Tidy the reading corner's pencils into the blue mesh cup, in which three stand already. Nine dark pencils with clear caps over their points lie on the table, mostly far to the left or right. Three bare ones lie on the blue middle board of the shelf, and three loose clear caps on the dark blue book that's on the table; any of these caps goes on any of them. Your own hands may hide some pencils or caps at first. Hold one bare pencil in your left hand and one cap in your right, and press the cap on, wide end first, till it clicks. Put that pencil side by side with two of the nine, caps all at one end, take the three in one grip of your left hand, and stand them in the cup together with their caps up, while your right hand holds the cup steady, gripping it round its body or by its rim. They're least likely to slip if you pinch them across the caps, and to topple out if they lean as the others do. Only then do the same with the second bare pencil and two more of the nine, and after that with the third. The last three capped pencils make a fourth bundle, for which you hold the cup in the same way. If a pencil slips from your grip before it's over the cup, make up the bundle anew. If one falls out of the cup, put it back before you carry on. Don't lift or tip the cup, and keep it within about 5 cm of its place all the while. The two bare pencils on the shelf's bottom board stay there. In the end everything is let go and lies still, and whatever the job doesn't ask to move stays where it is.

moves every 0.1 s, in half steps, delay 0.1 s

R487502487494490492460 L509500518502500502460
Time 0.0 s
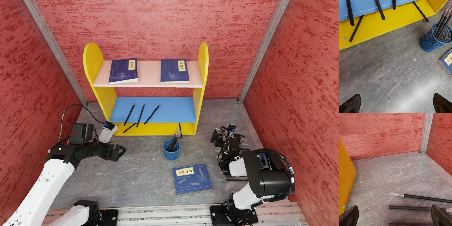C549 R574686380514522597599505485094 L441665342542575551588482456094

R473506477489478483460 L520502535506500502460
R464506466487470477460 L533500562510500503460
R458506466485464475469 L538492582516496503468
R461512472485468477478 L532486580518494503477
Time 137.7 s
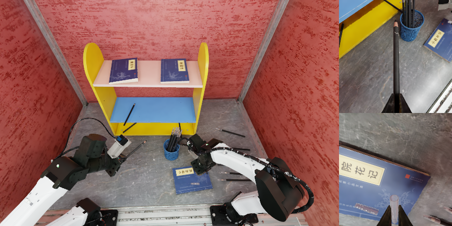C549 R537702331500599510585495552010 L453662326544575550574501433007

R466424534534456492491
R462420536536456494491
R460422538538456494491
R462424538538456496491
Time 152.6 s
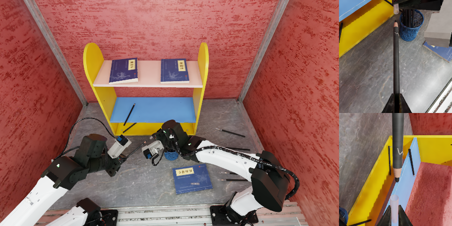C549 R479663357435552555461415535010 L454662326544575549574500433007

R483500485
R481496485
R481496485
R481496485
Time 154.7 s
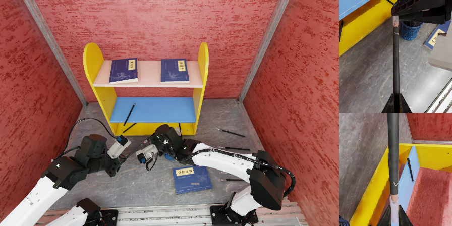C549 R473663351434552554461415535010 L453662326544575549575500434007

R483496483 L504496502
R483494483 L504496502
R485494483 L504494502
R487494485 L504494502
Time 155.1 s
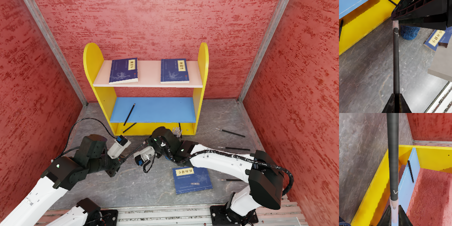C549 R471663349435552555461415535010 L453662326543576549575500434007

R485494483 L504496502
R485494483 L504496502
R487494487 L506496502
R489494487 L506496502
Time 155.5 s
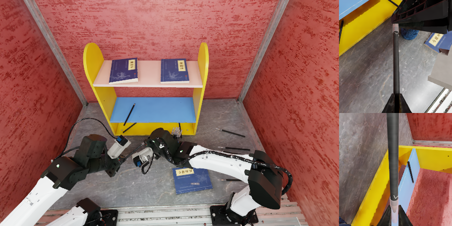C549 R470663348436553556461415536010 L453662326543576549575500434007

R489494487 L506496500
R489494487 L504496502
R489494489 L504496502
R489494487 L504496502
R489494489 L506496500
R489494489 L506496500
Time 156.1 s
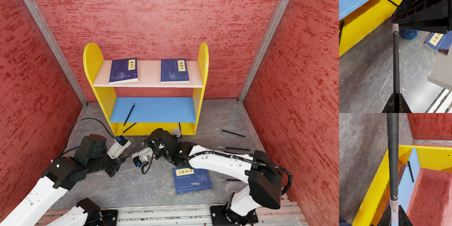C549 R471663348436553556461415536010 L453662326543576549574501433007

R489494489 L504496502
R489494489 L504496502
R488494491 L504496502
R488494491 L504496502
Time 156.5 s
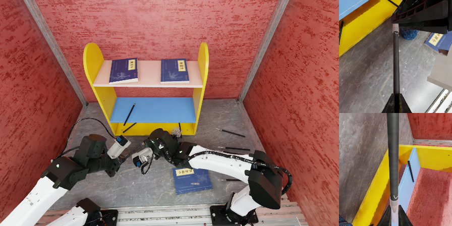C549 R471663348437553557461415536010 L453662326543576549574501433007

R488494491 L504496502
R488494491 L504496502
R488494491 L504496502
R488494491 L504496502
R488494491 L504496502
R488494491500496502523 L504496502
R488494491500496502523 L504496502
R490494493502496502518 L502496502
R519504523502508498500 L488506499498496504494
R530512538502514494500 L484510497496494508494
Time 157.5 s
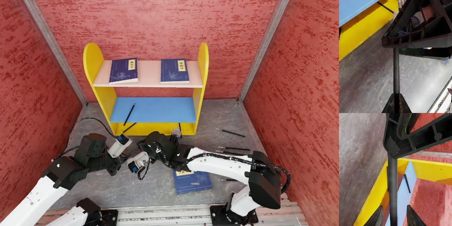C549 R465661342430551550461414533032 L455660327548573549572499431007

R528512532502514494500 L484510495496494508494
R521512519502510494500 L486510495496496508494
R514512507502506494500 L486508497498494506494
R512512505500504496500 L490506497498496504494
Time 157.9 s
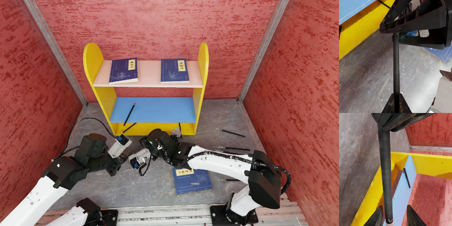C549 R467661346432551553462414534032 L455661327546574549573500432007

R510512503 L494502498
R508508500 L496500500
R504502500
hold
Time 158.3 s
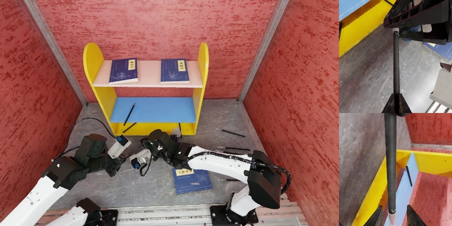C549 R468663346434552554461414534032 L454662326545575549574500432007

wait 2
R508494492
R515488487
R527482487496508504500 L485500483500498500494
R537474490491514510500 L470500466500494500494
R550478495485526517500 L468520460500482500494
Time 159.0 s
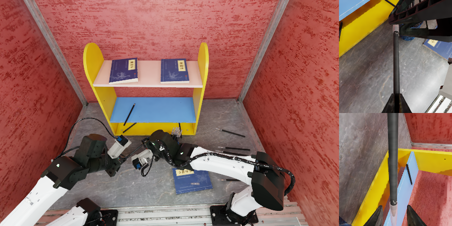C549 R470662346434552555462414535032 L453662326544575549574500433007

R562484497477534521500 L474544459500468500494
R562496501475538523500 L497582480494460504494
R556504505475538523500 L510604503490452505494
R544510504479534519500 L509590524496448504494
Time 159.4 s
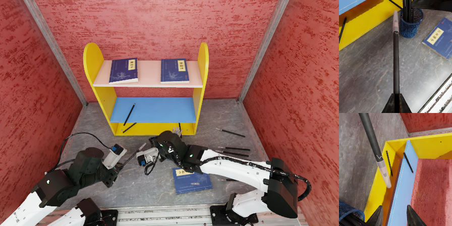C549 R479658345437549561477414546032 L452666318541573554579500439007

R544516504479534519500 L512580537504444498494
R544516502479534521500 L518574539508444496494
R544514500479532521500 L520572535510448497494
R546512502481534523500 L524576533510450495494
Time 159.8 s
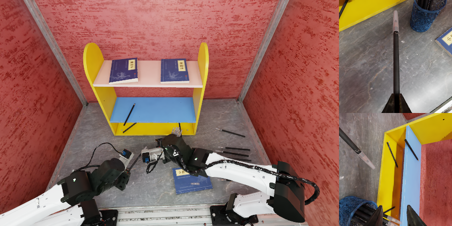C549 R485660345443550565489417555032 L455677320529576558588501453007

R548514504481534523500 L524576533510448495494
R546516502481534521500 L521572529510450493494
R546516502479534523500 L521574527512450495494
R548516502479536525500 L517578523512450495494
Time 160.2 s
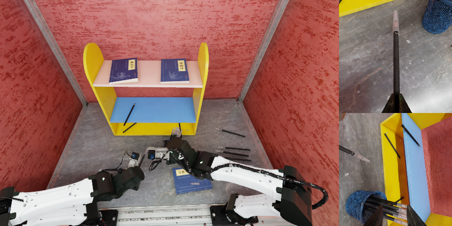C549 R492663345448550569506421562032 L461690323515577562596504472007

R546518502481532521500 L511564521512456495494
R552522503479536521500 L499562516512458495494
R556524501477540525500 L493556514512460495494
R564528501475546527500 L489540509512470499494
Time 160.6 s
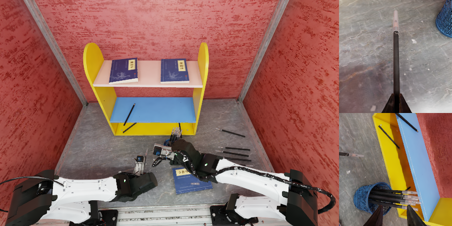C549 R498665345453551572523428566032 L466702325503575566600503492007

R568530500472548529500 L484522505510482501494
R570532502472548529500 L484502505510490501494
R572534500470548529500 L482498503508494504494
R572536500470548529500 L478502501506496508494
